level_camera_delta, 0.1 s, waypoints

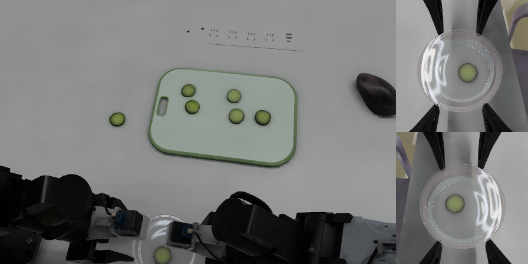R -7 684 123, -65 76 10, 13 -2 99, 55. L -122 685 138, 68 73 -10, -13 -2 -99, 54. Camera 723, -1 89 45, 100 1 0

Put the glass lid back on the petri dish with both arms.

R489476504502500517499 L531486498501500487499
